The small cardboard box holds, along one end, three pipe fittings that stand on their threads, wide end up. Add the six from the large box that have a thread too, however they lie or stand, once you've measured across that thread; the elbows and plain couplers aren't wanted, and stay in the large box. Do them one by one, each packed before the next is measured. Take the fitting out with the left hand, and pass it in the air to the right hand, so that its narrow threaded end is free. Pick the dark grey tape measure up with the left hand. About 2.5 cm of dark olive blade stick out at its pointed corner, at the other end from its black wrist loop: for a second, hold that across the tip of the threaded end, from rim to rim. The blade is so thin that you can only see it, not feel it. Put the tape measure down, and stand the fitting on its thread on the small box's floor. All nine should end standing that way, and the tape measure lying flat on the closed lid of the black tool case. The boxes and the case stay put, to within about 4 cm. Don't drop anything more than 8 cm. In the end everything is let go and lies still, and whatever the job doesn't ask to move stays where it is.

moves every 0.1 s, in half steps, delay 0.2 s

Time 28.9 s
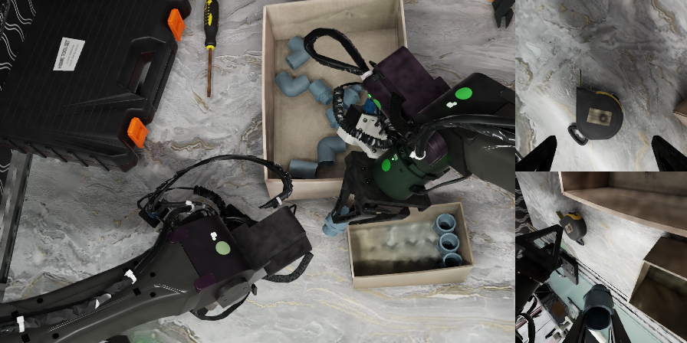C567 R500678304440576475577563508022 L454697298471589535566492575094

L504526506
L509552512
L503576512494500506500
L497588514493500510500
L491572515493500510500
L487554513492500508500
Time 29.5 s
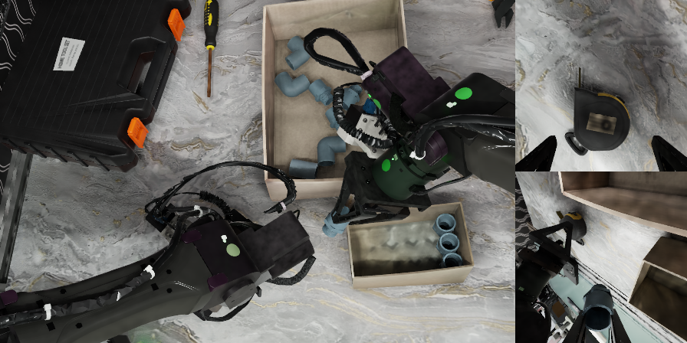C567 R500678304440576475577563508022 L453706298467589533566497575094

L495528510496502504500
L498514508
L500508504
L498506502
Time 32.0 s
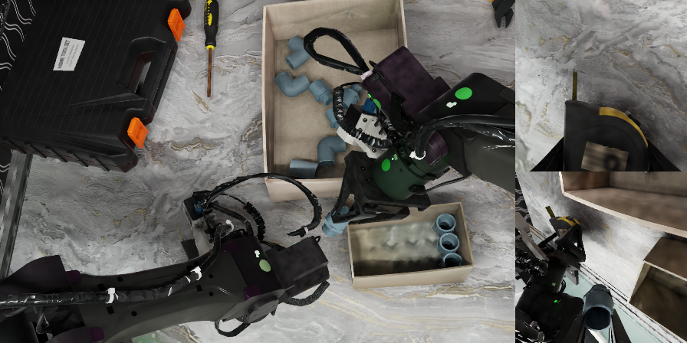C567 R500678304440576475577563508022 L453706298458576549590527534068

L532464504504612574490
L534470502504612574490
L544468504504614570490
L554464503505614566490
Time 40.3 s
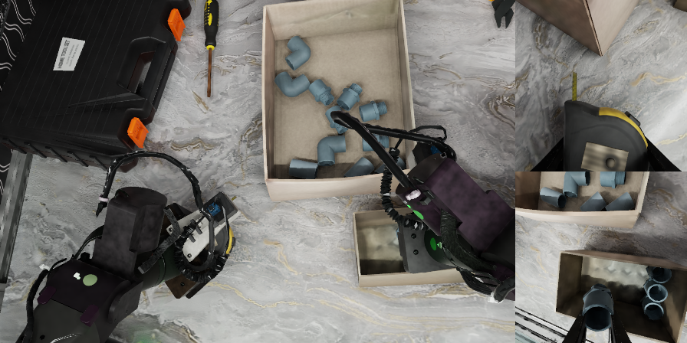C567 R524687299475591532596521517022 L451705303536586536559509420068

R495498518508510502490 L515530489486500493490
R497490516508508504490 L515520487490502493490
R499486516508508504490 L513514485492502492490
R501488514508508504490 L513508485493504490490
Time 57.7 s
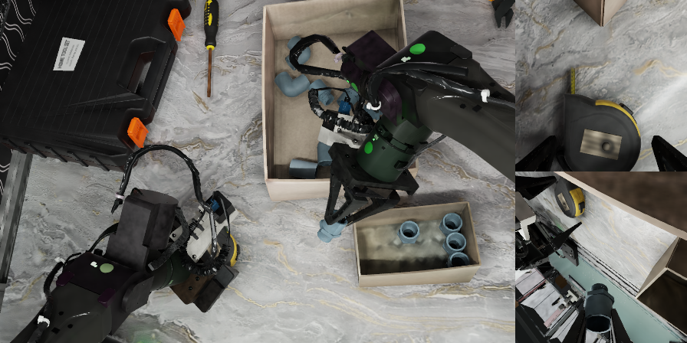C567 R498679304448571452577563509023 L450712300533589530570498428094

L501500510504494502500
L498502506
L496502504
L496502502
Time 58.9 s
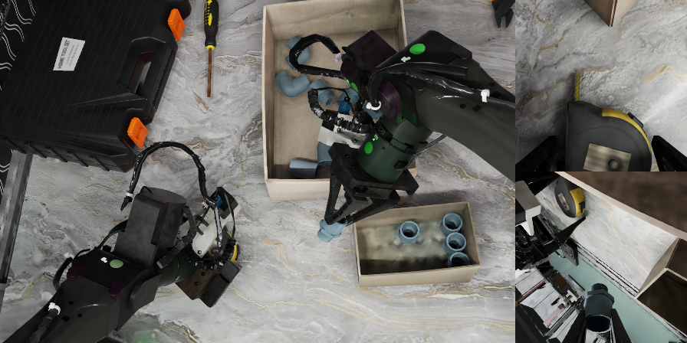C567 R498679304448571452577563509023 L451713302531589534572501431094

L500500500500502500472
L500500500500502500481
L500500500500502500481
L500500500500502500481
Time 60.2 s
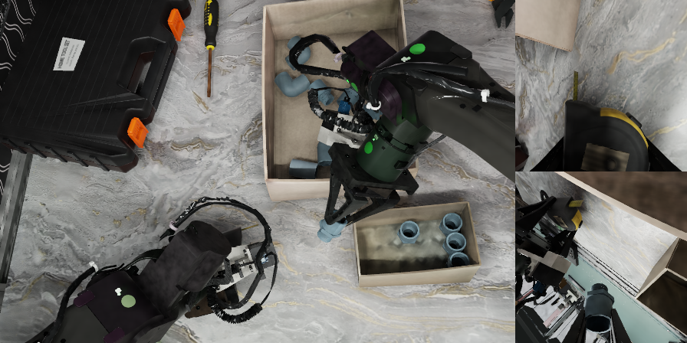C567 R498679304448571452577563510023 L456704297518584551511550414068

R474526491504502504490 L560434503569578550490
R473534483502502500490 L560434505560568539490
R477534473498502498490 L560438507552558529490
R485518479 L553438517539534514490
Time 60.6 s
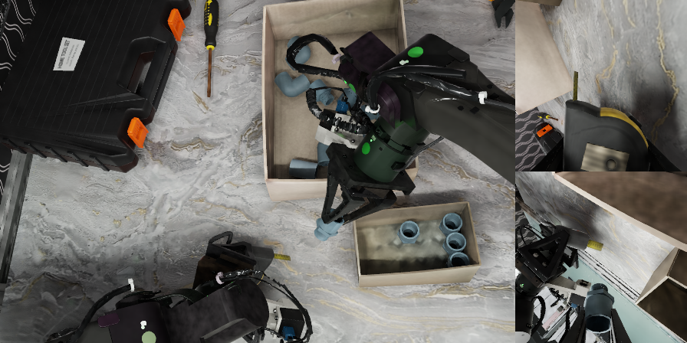C567 R496682304447571454576564511023 L464700293522575562456565438068

R493508488 L549434525528518501490
R498500494 L541438526520506491490
R500498492 L533446522515500487490
R501498490 L523456521513496487490
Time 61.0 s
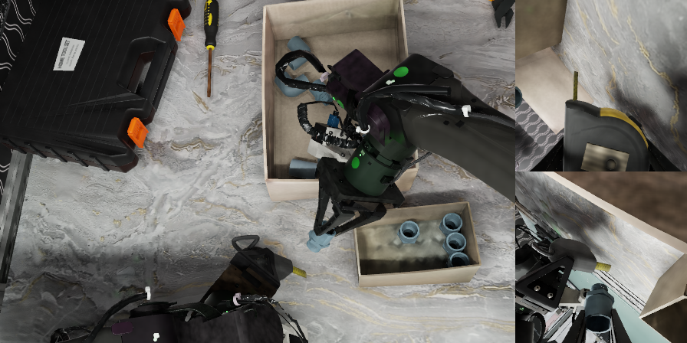C567 R494685302447571454577563510023 L469697293526571565439565455068

R501498490 L517462519511494487490
R501498490 L517462519511494485490
R502494492 L517460519511494485490
R500492494 L517464517511494485490
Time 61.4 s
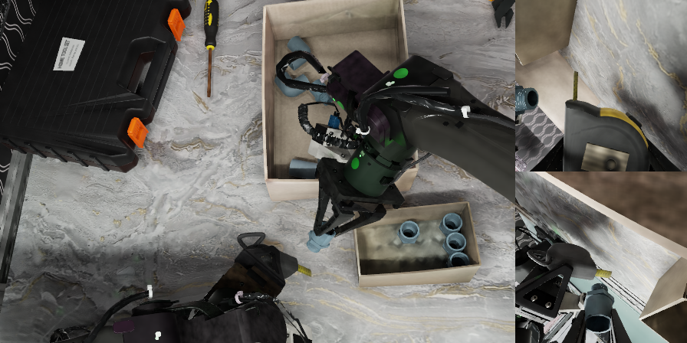C567 R494686301448571453578563508023 L470695294527570566438565456068

R500490498 L513472511507496488490
R500492500 L506484506506498492490
L500494502
hold
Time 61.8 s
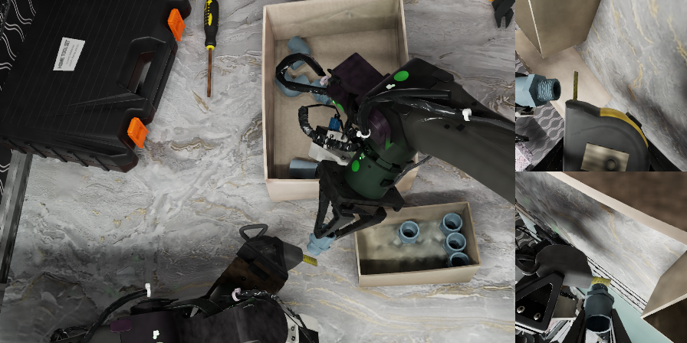C567 R494685301447571453577563509023 L472692295529565570443570458068

L498504498
L498506498
L498506498
L498506498
L498506498
L498506498
L498506498
L498506498
L498506498
L498506498
L498506498
L498506498
L498504498
hold
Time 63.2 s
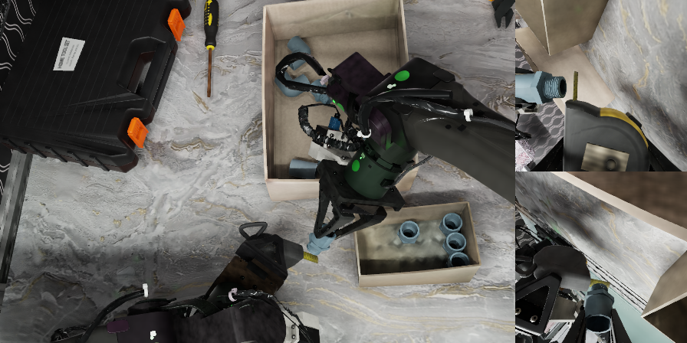C567 R494684301447571454577563509023 L472691296530565570444571458068

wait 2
L502498502496496496490
L504496504496490492490
L506492506496490492490
L510488507496492492490
L510484507498494492490
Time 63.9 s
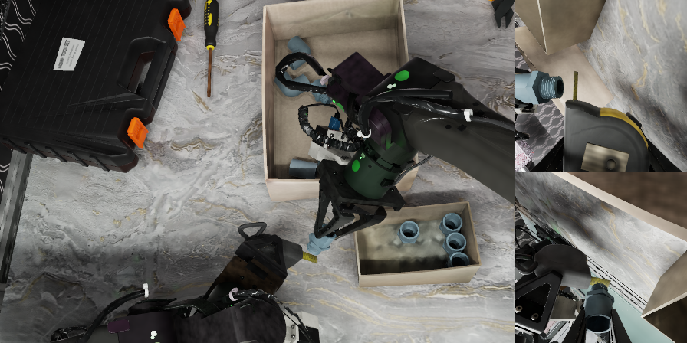C567 R494684301447571454577563509023 L472692296529565570444571457068

L512482507498496492490
L514480503497496490490
L514480503499496490490
L514480503499496490490
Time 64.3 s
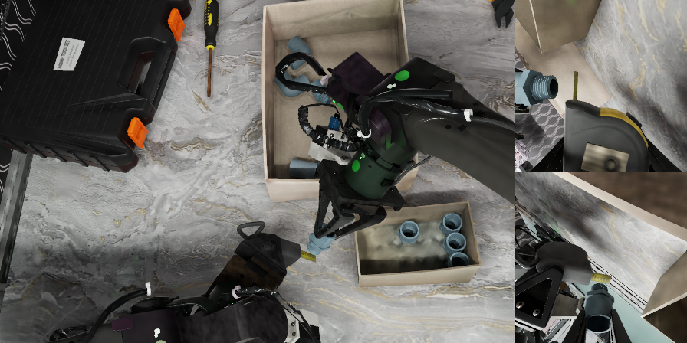C567 R494684301447571454577563509023 L471693296528566570445570456068

L514480503500498492490
L512482503500498492490
L506490502
hold
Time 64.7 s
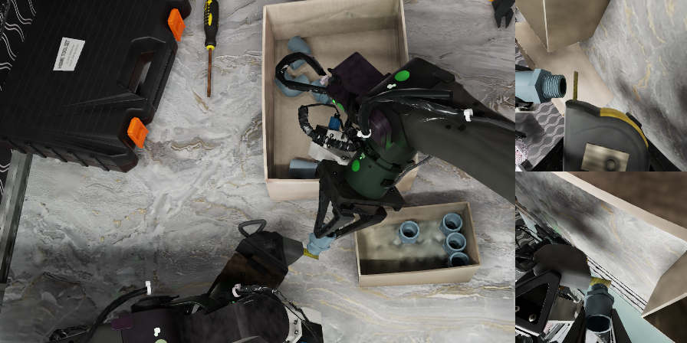C567 R494684301447571454577563509023 L473690297529565570447572455068

hold
hold
hold
hold
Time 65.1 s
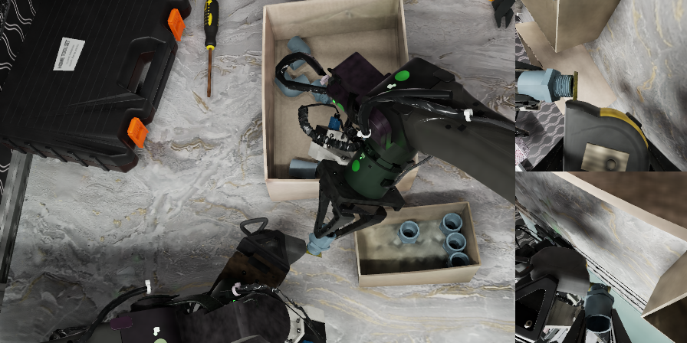C567 R494684301447571454577563509023 L473690297530565570448573455068

hold
hold
hold
hold
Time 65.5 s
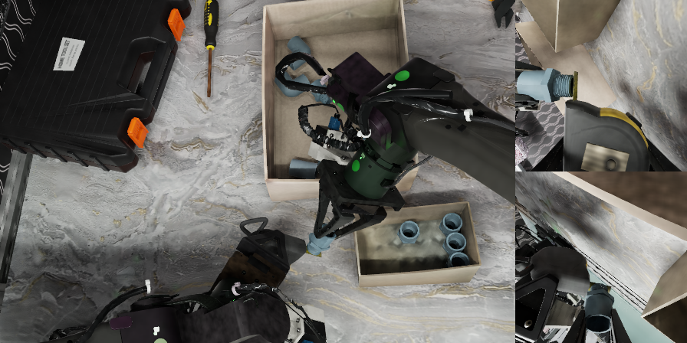C567 R494684301447571454577563509023 L473690297529565570448573455068

hold
hold
hold
hold
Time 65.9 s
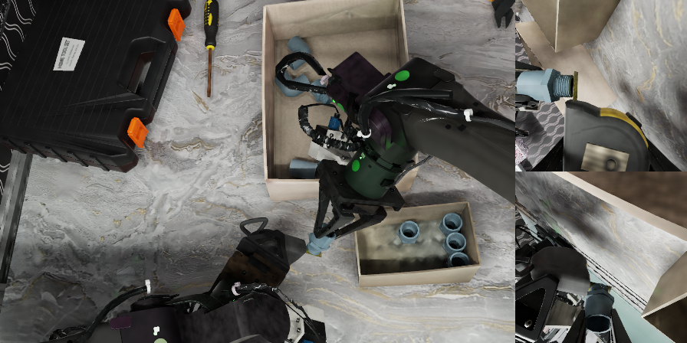C567 R494684301447571454577563509023 L473690297529565570448573455068

L487522487490498495490
L476544471481494489490
L464554470454474466490
L456558472431454450490
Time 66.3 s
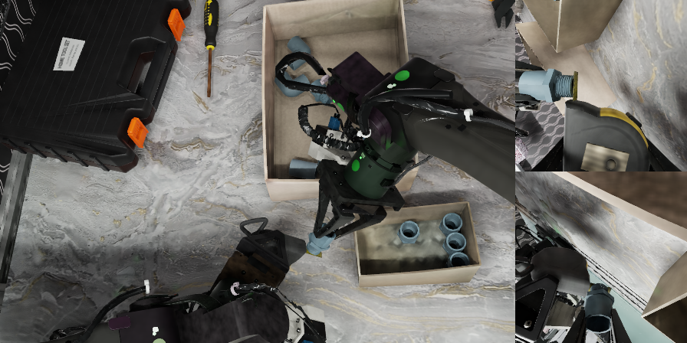C567 R494684301447571454577563509023 L473691296531565569452574452068

R512502501510490495490 L459544484416438434490
R526502503520482493490 L465536486410434427490
R546498506537466488490 L465536486410434425490
R566496505551454483490 L467534486410436423490
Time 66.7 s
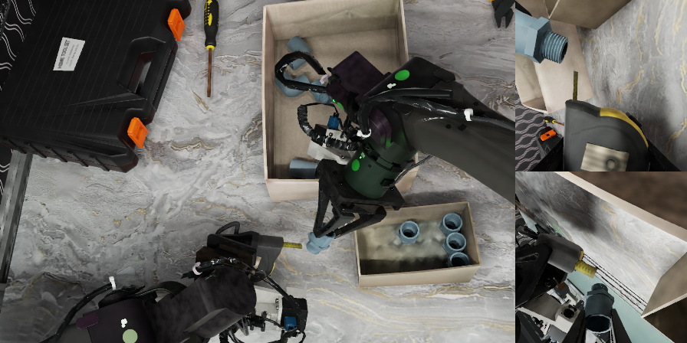C567 R495684301448572454576563513023 L465695297534575557493562422068

R578484506563444483490 L464534492422438430490
R585474508569436482490 L464532502431440436490
R585480508571434482490 L476550499444456461490
R584492504571432480490 L486568499453472480490
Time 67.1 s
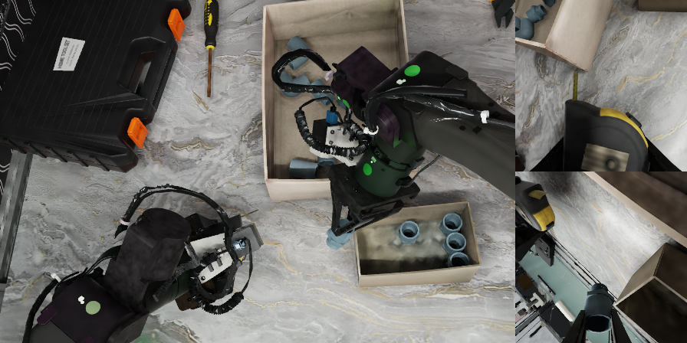C567 R504680303462587468570550551023 L452698302538580546552523418068

R582506502569432478490 L505574490462492494490
R578512506571432478490 L509564489470500496490
R571512514573432482490 L514542493482502495490
R567510519573432484490 L516528495490504495490
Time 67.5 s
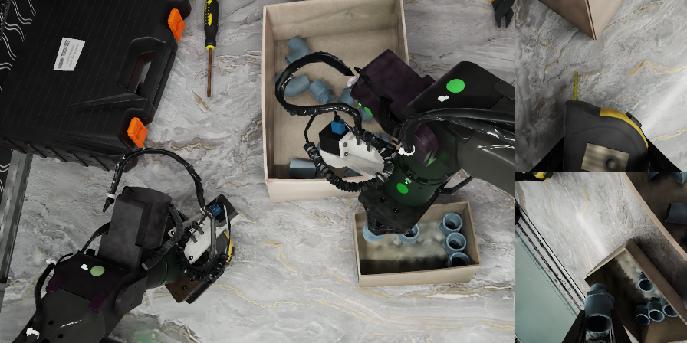C567 R514678301474595485554528580023 L450708301534588532560505420068

R563508519573432486490 L516518493494504494490
R559506519573434486490 L514512491496504492490
R555518515561440485490 L511510487494504494490
R549528513551446483490 L511512485494506494490
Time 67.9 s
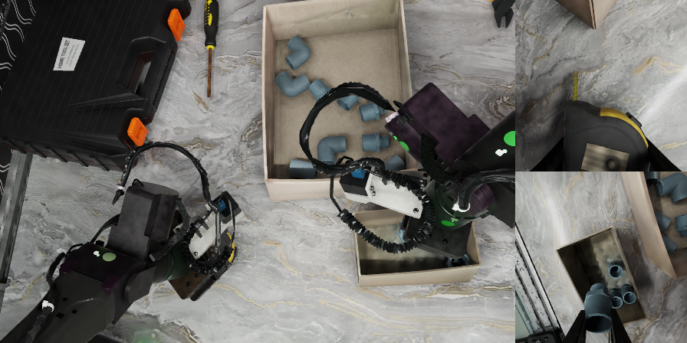C567 R525678300478597509525497597023 L450710302534589531561504421068

R531548516527462481490 L511512483492506494527
R519566517507478478490 L511512483492506494527
R505568520495490478490 L503490472492504496521
R505574516489498477490 L490470460492502498500
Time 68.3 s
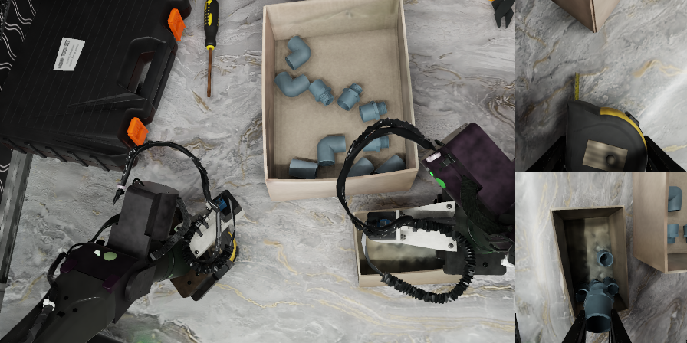C567 R530683300480596519501480598023 L451710303536588530561503421093

R507562512489500481490 L508430494494498500492
R509548510493502484490 L532398532496494500492
R509530510497502490490 L562396579490490503471
R507518510502502494490 L575418598482484505475
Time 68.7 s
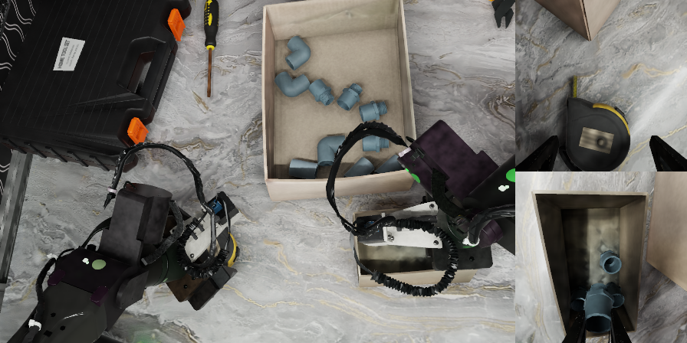C567 R530692301489599511497488599023 L454700304540586532560502420086

R508512508504502494490 L577456600473478511470
R508512508502502494490 L575472600469476516483
R508512506502502494490 L577478602471476516491
R508512506502502494490 L575484602471476518500
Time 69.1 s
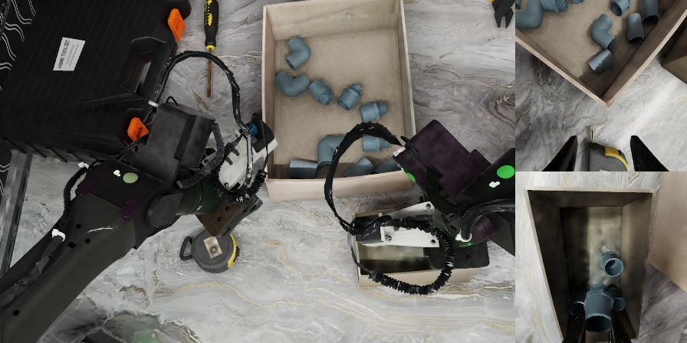C567 R530692301489599511497489599023 L470689322538589526564495423046

R508512506502502494490 L575502602471478518500
R506510504 L575516600471480518500
R506508500 L573540596475482515500
R504506498 L569556591477484515500
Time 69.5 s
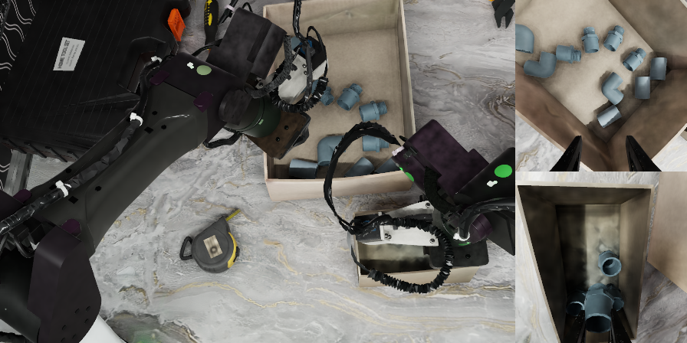C567 R530693302491599512497487599023 L488686344534592520570489430045

R504504496 L556564571479486515500
R502502496 L545562560483488515500
L526550537487490513500
L513536525491492511500
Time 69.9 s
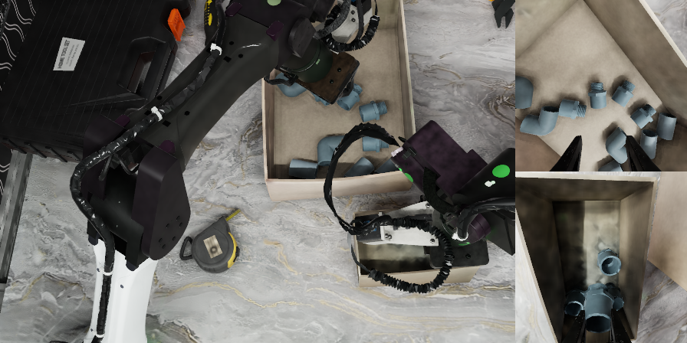C567 R531694302492599512497487599023 L502693362532594516574486435045

L498524504491494513500
L490518497493496512500
L485518487493498512500
L483520485493498512500
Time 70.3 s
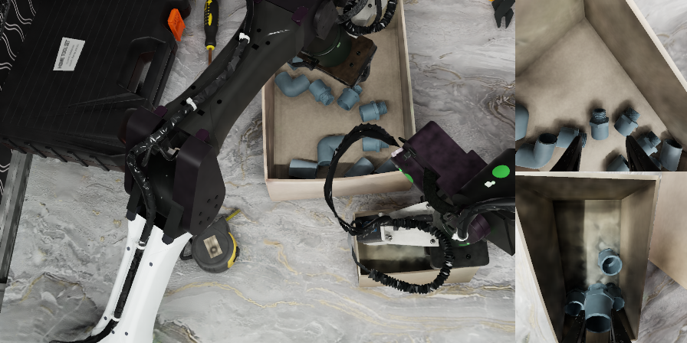C567 R531694302492599512497488599023 L506696367531594516576485437045

L485520487493498510500
L485520487493498510500
L487518491495500510500
L492516494496500508500
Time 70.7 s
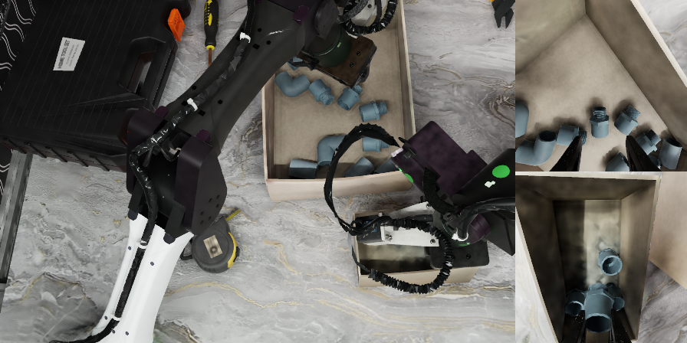C567 R531694302492599512497488599023 L505696366529594514577486437045

L494508498
hold
L500494502
L502494504
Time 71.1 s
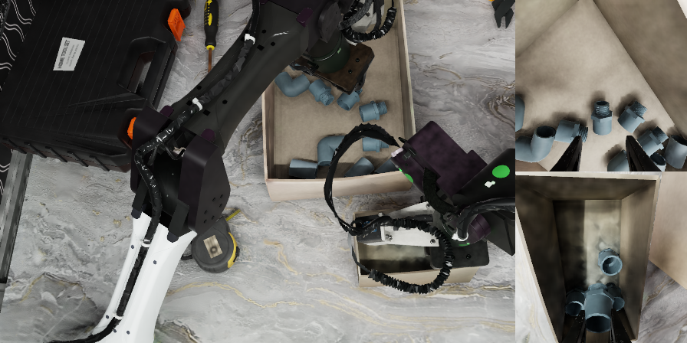C567 R531694302492599512497488599023 L504699365525596512577487438045

L502494504
L502494504
L502494504
L502494502
L502496502
L502496502
hold
L502496502
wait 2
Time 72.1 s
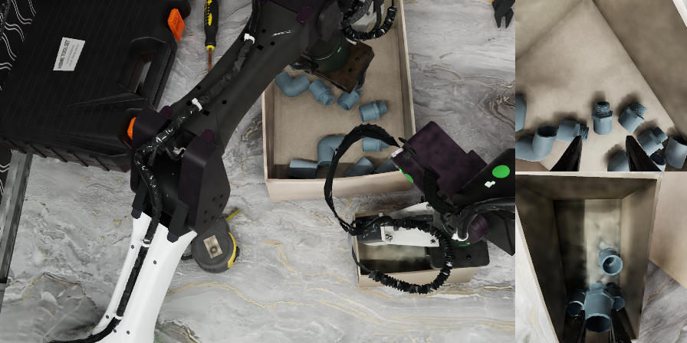C567 R531694302492599512497488599023 L504698365526596513577488438045

hold
R502516504496502496490 L502514500498500500500
R506532506491504490490 L504528502496500500500
R504546508487504487490 L506546502492500502500
R500554508485502485490 L506562502490500503500
R497544512487502489490 L506572498488502505500
R493532516492500492490 L506572494486502505500
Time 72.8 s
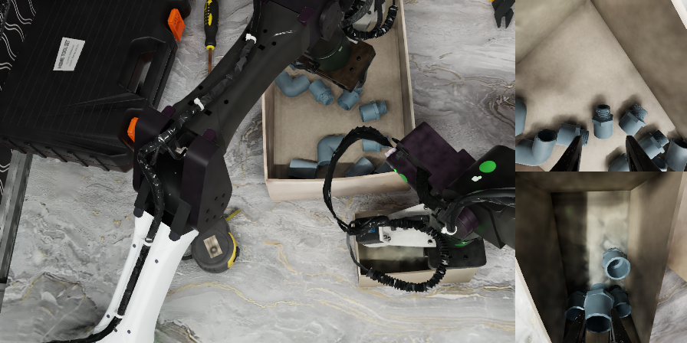C567 R532700301498600505498495600023 L505701366526596513577488438045

R489520521496500496490 L508556496490502503500
R487514521498500498490 L506544494492502502500
R489508519 L501528488492502502500
R491502517 L503520488494502500500
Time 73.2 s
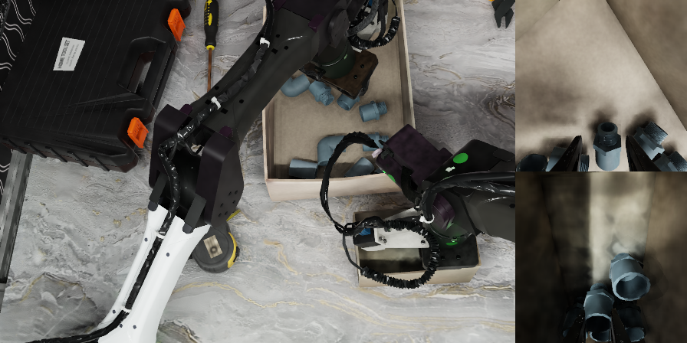C567 R532705301503600498498502600023 L505709367524597509578487438045

R491498515 L503518490494502500500
R491498515 L501518490494502500500
R491498515 L501518490494502500500
R491498515 L501518490494502500500
R493498512 L499518490494500502500
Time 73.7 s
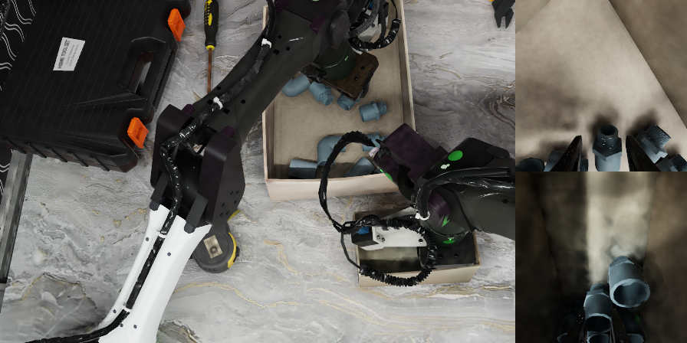C567 R532706302504600498498502600023 L506710367524597509577487438045

R496500506 L500514492
L500510494
L500500496
L498494498
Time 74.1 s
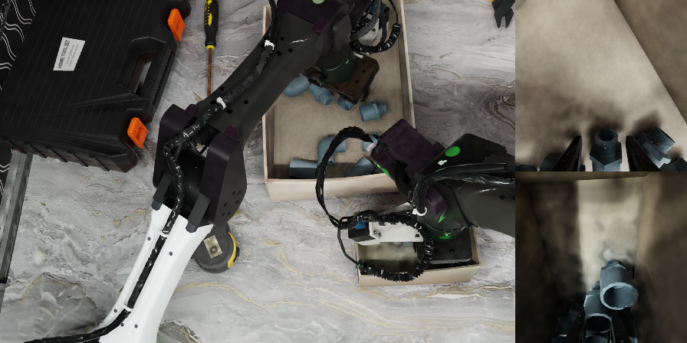C567 R531706303503600499499501600023 L506712366523597506577486438045

L498492500
L500492502
L500494500
L500492502
L500494502
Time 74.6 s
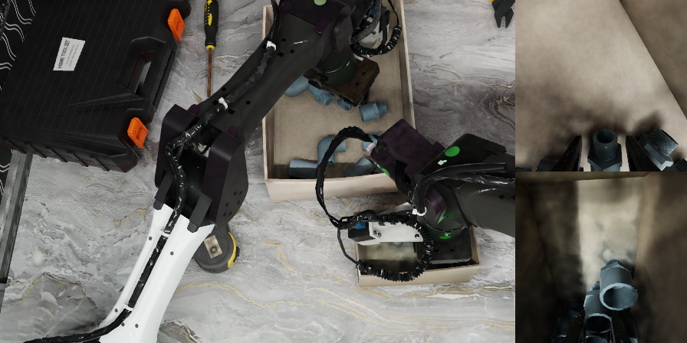C567 R531706303503600499498501600023 L506713365523597506577486438045

L500494502
L500494502
L500494502
L500494502
L500494502
L500494502
L500494502
L500494502
L500494502
R500500500500500498515 L500494502502500498469
R500500500500500498515 L500496502502500498469
R500500500500500498512 L500496502502500498483
R502498502 L502496500500500500492
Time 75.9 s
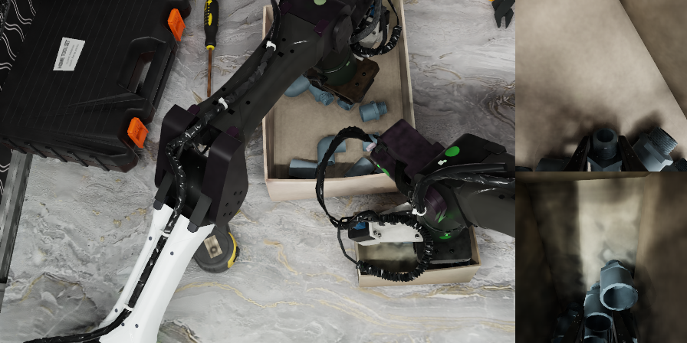C567 R531706303503600499498501600036 L506713365523597506577486438023

R500498504 L502496500500500500492
L500494500500500500492
R500484502506500504500 L498476496500496496490
R502472502510500507500 L496456492500492494490
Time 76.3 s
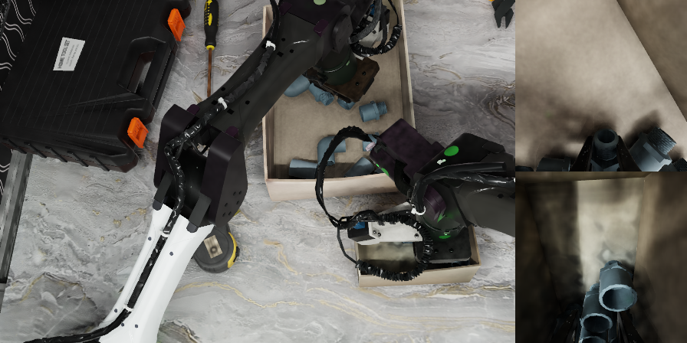C567 R531706304503600499498501600037 L506712366523597506577486438023

R498436506523502519500 L498416470489470487490
R494402508536504528500 L504384454481450479490
R475384515550520545500 L500378420463430478490
R457384526559536557500 L494390392449418479490
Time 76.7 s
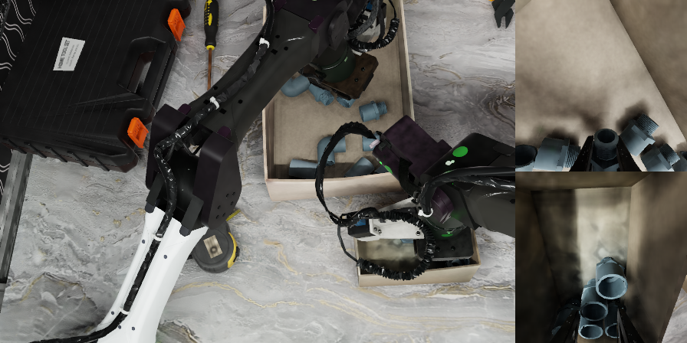C567 R530698305496600508499492600037 L506702363527596507582481447023

R444404535562554567500 L489422364433412483490
R430414542562566573500 L488448348425412488490
R430420544560572577500 L488462350425416492490
R432412548562578583500 L489466358428418494490
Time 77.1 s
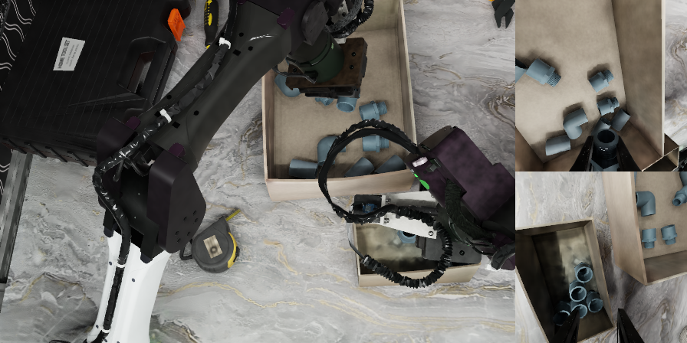C567 R524683307474588540522465591037 L504684346536593498593464489023

R438410543558574583505 L488470384440430497490
R442410537557572585505 L489474402450440497490
R447424527546558576500 L494484432462456498490
R455440518536548566500 L497494450470468500490
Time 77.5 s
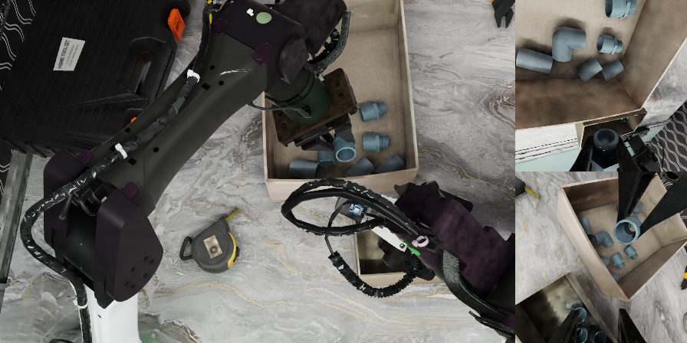C567 R513676309466565569557456569041 L501677326542590485588465532023

R467462512523534549500 L503502474480480499490
R474476505514524537500 L503512484486490501490
R488482505509516528500 L501514490490494503490
R496484504507512522500 L502512492494498502490
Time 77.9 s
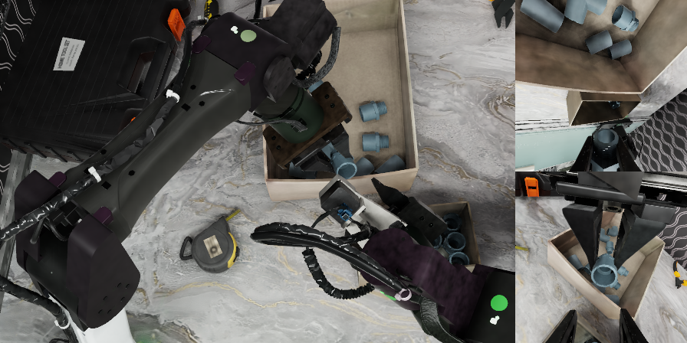C567 R506672309466548581575462554041 L501674321545587482582467547023

R500486504507508516500 L500512492494500502490
R500488502505506514500 L500512492
R500492500505504512500 L500512492
R500492500505504512500 L500510494
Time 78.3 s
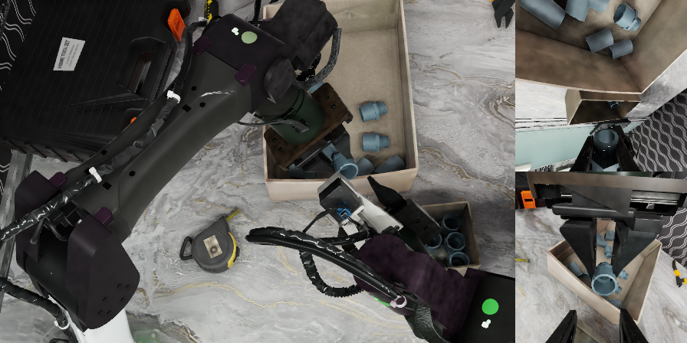C567 R506671310467546582578464552041 L501675321545587482582468548023

R500492500505504510500 L500508496
R498488500502502508500 L498506498
R498490502502502506500 L498506498
R500494500 L498506498
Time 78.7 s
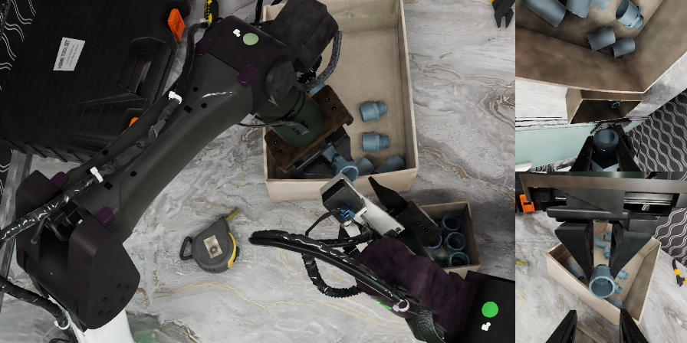C567 R506671310466544583580466550041 L501675320545587481582468548023

R500496500 L500506500
L500506500
L500506500
L500506500
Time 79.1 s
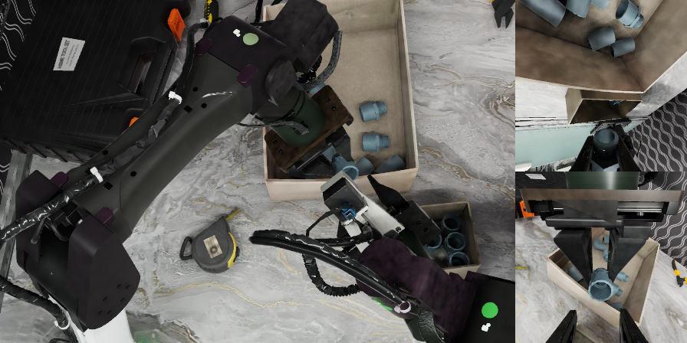C567 R505670310466542584581467549041 L501675320545587481582468548023

L500506500
L500506502
hold
hold
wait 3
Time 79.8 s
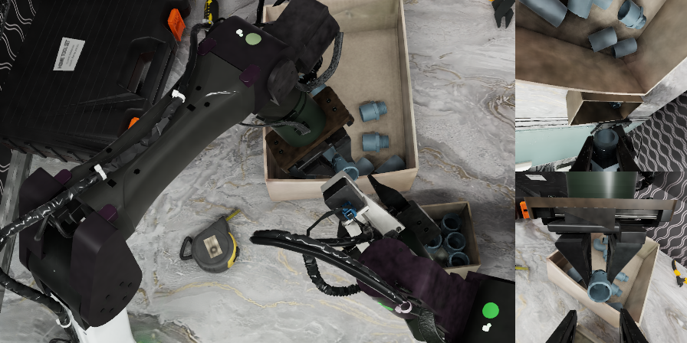C567 R505670310466542584581467549041 L501676320545587480582469548023

R491498518506496506500
R482494539513492513500
R482508547511492509500
R483520549506494502500
R481514529502494498500
R485504515502494500500
